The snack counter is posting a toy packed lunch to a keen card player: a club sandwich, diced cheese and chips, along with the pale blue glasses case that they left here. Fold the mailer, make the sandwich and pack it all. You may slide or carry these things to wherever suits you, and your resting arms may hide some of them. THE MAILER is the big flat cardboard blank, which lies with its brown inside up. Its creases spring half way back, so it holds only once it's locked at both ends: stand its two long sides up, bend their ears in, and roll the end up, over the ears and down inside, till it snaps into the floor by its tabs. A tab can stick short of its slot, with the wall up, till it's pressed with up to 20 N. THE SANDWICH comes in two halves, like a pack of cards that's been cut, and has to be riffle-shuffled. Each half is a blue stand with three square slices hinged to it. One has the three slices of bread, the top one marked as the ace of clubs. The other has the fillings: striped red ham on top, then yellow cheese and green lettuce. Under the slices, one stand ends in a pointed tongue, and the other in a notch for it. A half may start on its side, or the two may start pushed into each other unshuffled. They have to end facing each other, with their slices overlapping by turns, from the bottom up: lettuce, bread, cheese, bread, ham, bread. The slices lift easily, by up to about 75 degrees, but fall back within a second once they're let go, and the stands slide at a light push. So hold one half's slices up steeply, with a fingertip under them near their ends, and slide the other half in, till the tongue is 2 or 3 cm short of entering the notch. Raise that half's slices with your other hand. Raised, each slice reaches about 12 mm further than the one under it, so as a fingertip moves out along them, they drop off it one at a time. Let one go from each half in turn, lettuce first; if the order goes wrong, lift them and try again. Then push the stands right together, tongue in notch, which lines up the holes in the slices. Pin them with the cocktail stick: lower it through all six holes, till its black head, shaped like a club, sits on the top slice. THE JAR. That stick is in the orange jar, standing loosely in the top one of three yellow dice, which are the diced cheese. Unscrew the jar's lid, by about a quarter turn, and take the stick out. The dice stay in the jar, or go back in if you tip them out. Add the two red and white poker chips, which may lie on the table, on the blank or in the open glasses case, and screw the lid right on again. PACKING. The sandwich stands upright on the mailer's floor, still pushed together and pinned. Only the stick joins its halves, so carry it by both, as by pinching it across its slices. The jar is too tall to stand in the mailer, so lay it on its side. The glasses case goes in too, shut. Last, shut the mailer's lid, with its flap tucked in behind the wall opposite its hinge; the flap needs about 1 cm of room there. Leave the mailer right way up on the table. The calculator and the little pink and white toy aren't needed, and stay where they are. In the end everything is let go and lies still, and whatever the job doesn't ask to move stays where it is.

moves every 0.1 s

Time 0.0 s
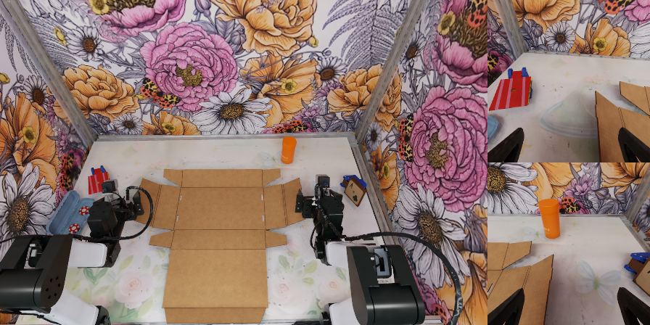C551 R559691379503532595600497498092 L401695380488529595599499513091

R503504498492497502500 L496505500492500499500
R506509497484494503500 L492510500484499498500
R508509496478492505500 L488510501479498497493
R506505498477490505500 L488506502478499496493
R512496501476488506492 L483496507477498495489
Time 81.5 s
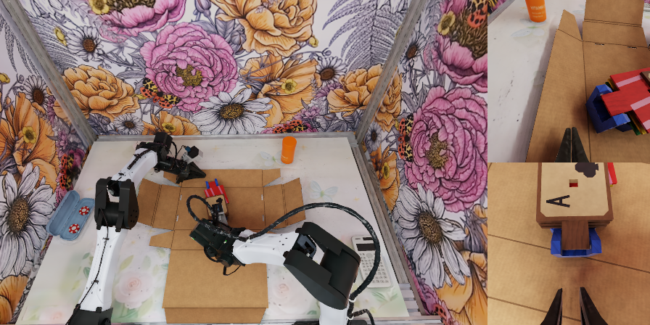C551 R484711348488580558598498522017 L466710409588548498502492400000

R496501506 L518501494497503498500
R497501505 L517501495497502498500
R499501504 L517502495497502498500
R499501504 L516502496497502498500
R499500504 L516504496498502498500
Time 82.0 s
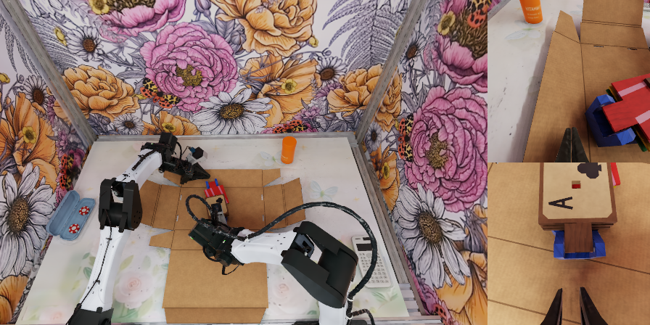C551 R483711349488580559598499522017 L470711408588548497500492400000

R499500503 L516504496498502498500
R499500503 L514501496498502498500
R500501503 L511501496497501499500
R500501503 L508501496497501499500
R500501503 L507499497
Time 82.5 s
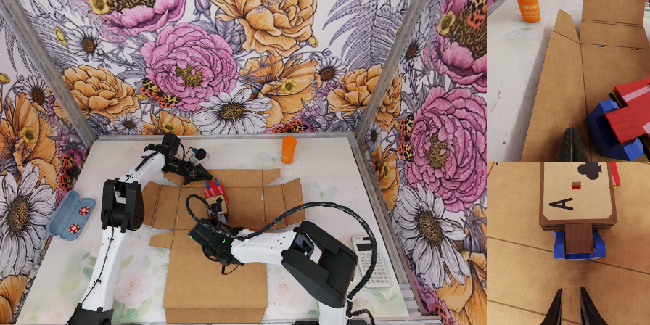C551 R483711349488580559598499521017 L472712408588548496500492400000

R500500503 L507498497
R500500503 L507498497
R500500503 L507498497
R500500503 L507498497
R500500502 L507499497
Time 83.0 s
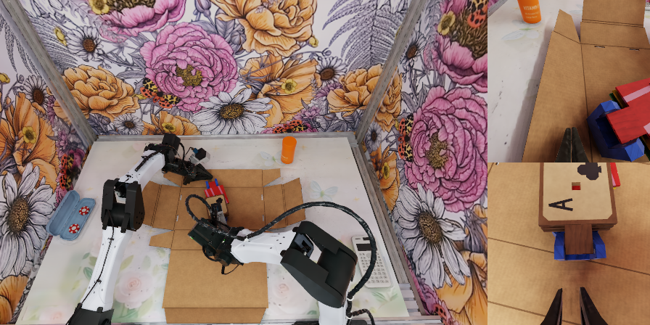C551 R483711349488580559598499521017 L472712408588548496500492400000

R500500502 L507499496
R500500502 L507499496
R500500502 L507499496
L507499496
L507499496
L507499496
L506499496
L504498496
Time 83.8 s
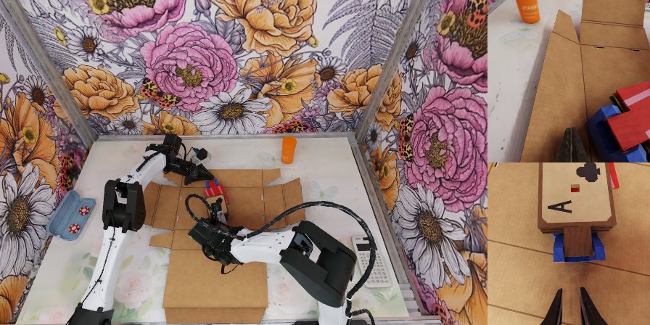C551 R483711350489580559598498521017 L473712408588548495499491400000

L502498497
L500498498
L500498498
R500505507500500501500 L501504492496500499500
R500510514500499502500 L501509486493501500500
R499510517 L502510481492501500500
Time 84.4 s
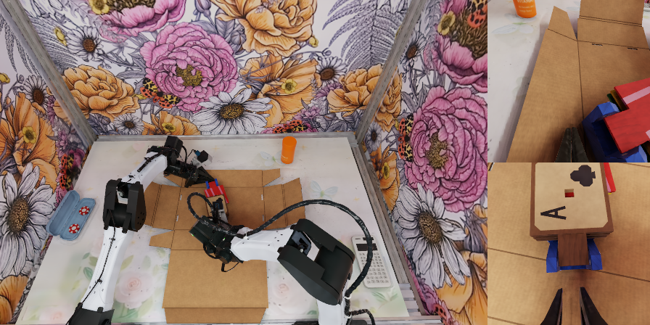C551 R484713353490579560598499518017 L473715406588548493499487401000

R498508515499498500500 L503502481493502500500
R493504512498496500500 L504498480494502500500
R490502512498495501500 L504493481495502502500
R492501507498495501500 L503493483496502503500
R494502506498496501500 L503494483496502504500
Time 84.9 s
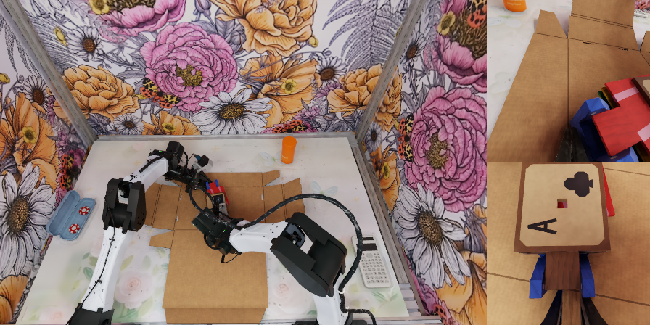C551 R484714358491579560598498517017 L474717402589545489497481402000

R493502506499496501500 L503494482496502504500
R493502508499497501500 L503495480495502504500
R494501506499497501500 L503495482496502504500
R495500503499497501500 L503495483497502504500
R495500500499496501500 L502496483497502505500
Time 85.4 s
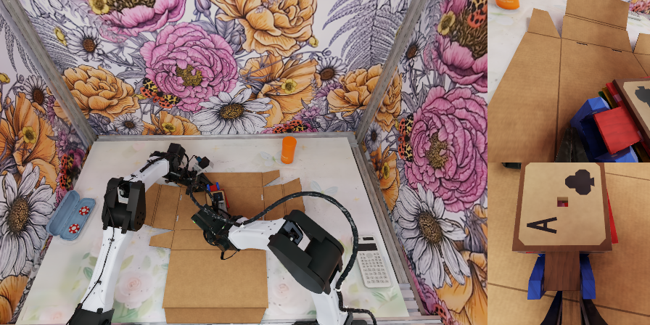C551 R483715361491579560598498518017 L475717398589544486496478403000

R496500499499497501500 L503496482496502505500
R496500499499497501500 L502496484497502505500
R496500499499497501500 L502496486498501505500
R496500499499497501500 L501496487498501505500
R496500499499497501500 L501496487497501505500
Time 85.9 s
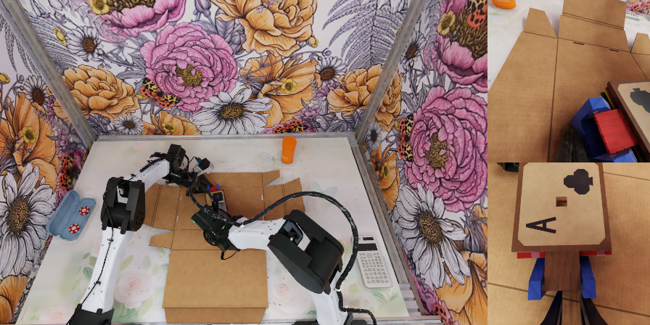C551 R483715361491579560598498518017 L475717397589544486496478403000

R495500499499497501500 L501496487497501505500
R496500499499497501500 L501496487497501505500
R496500499499497501500 L501496487497501505500
R496500499499497501500 L501496487496501505500
R496500499499498501500 L501496487496501505500
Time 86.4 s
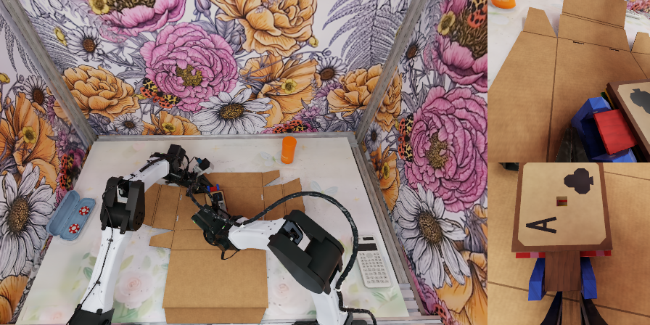C551 R483715361491580560598497519017 L475717397588545486496478402000

R496500500 L502496488496501505500
R496500500 L502496489496501504500
R496500500 L501496489496501504500
R496500500 L501496489496501504500
R496500500 L502496489496501504500
R496499500 L502496489496501504500
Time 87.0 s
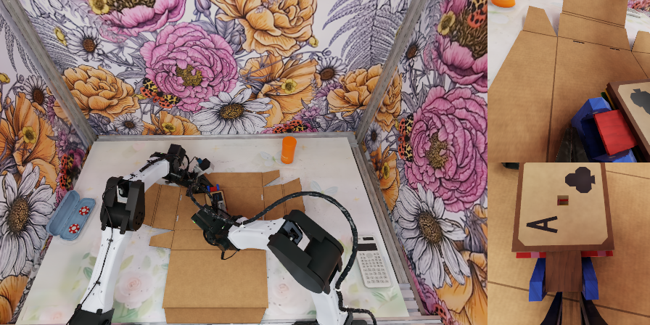C551 R483715361490580559598498519017 L475717397588546486496478402000

R497499500 L501496489496501504500
R497499500 L501496489496501503500
R498498500 L501496489496501503500
R498498500 L502496489496501503500
R498499500 L501496489496501503500
R498498500 L502496489496501503500
R498499500 L502496489496501503500
R498499500 L502496489496501503500
R498499500 L501496489496501503500
R498499500 L502496489496501503500
R498498501 L501496489496501503500
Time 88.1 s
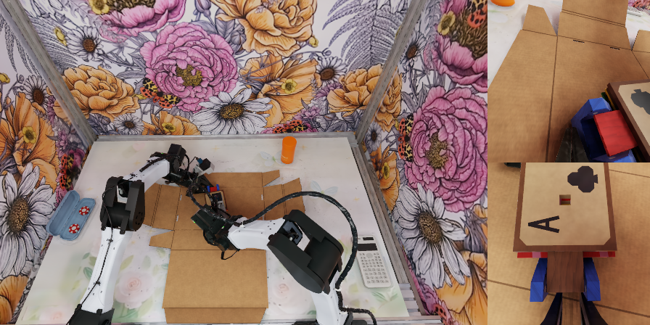C551 R483716361490580559598498520017 L475717397587547486496479402000

R498498501 L501496489496501502500
R498498501 L501496489496501502500
R499498501 L502496490495501502500
R499498501 L502496490496501502500
R499498501 L502496490496501502500
R502489490501500502500 L498493499501501499500
R504480478502500503500 L495490508506501496500
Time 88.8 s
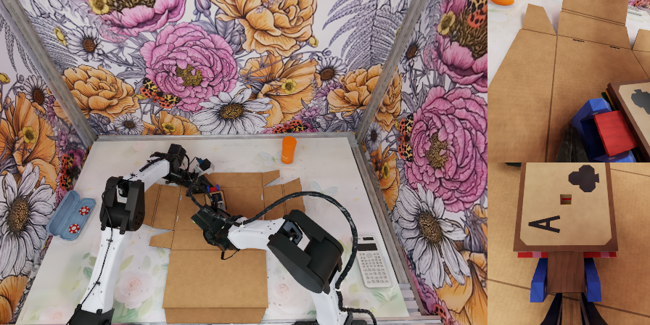C551 R482716360489580558598498520017 L475717397587547486496479402000

R507474471502500503500 L493488514510501494500
R514464473503499503500 L490487520512501493500
R522461480503499502500 L487487526515500492500
R531463486503499501500 L485489530516500491500
R529475487 L484497525513499492500
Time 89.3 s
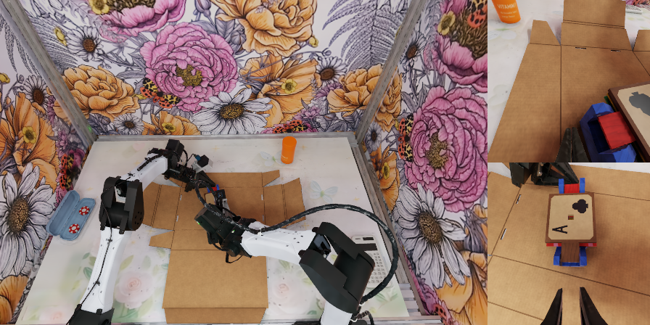C551 R484699355480575564597507523017 L474713401588546490494490401000

R532475490501498498500 L478479520508494499500
R534473491501496498500 L475458513504490505500
R537477496502494499506 L473444510502487509500
R535480502503492501506 L472430513503486510500
R531488506504490502500 L472429513503485511500
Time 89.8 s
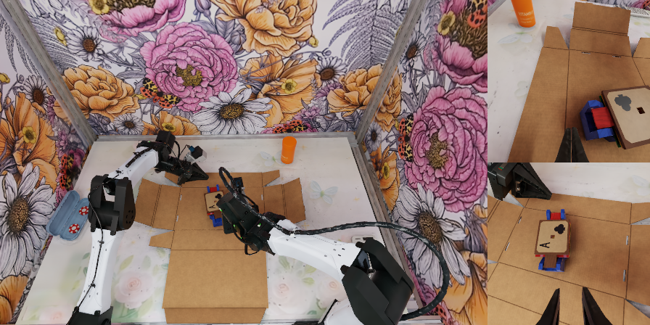C551 R496686358476569568596509525022 L469701402586552497503489401000

R520497502502490501500 L475452511501487509500
R517499505503489502510 L474462506501487509500
R518499510505488503510 L472462501503487509500
R524500514506488504506 L468455497504486509500
R520499511506490504500 L471455500507488507500
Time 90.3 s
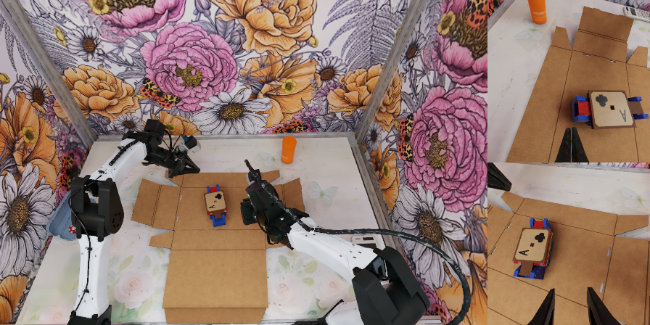C551 R507686366470566569595510531032 L462688398579561505517486402000

R517494511508488504510 L469461495507487507500
R518492511509487504510 L466474487505487508500
R524491514510487505506 L463480481503486509500
R519492510508489504500 L468480491507488507500
R516492509508487504510 L467480492507488507500
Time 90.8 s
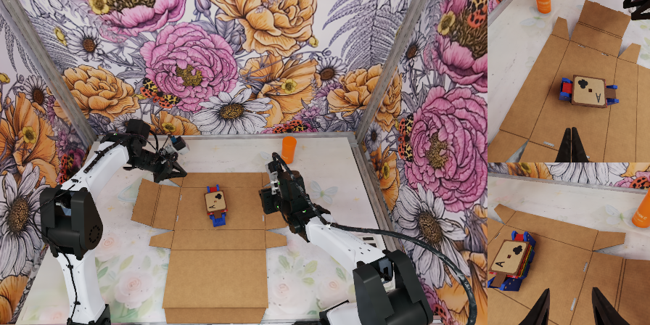C551 R519684374465559573593511536042 L454680388573567511528485405000

R517493510509487504510 L466483489506487508500
R523495513509487504506 L463487482504486510500
R518501509507489503500 L468487489505488508500
R514504507505487503510 L468485488505488508500
R514502508506487503510 L467487485503488509500
